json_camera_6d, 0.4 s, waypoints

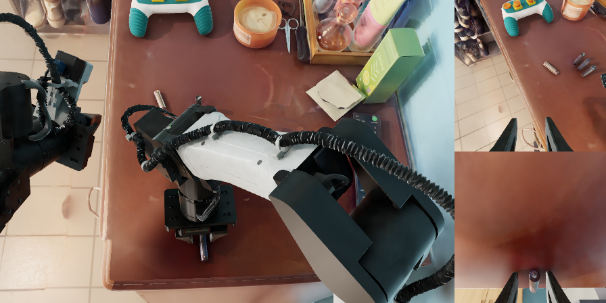R -42 134 722, -2 64 77, 99 -7 9, 29. L -210 -51 670, 24 -37 90, 92 37 -9, 30. Camera 732, 7 -39 -92
{"right": {"position": [-0.042, 0.134, 0.722], "rotation": [-0.108, -0.765, 0.635, 0.994, -0.069, 0.086], "gripper": 0.029}, "left": {"position": [-0.210, -0.051, 0.670], "rotation": [0.299, -0.850, -0.434, 0.923, 0.373, -0.095], "gripper": 0.030}}

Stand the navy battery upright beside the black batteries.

{"right": {"position": [-0.041, 0.135, 0.723], "rotation": [-0.114, -0.763, 0.636, 0.993, -0.071, 0.092], "gripper": 0.000}, "left": {"position": [-0.210, -0.051, 0.670], "rotation": [0.298, -0.850, -0.434, 0.923, 0.372, -0.095], "gripper": 0.030}}
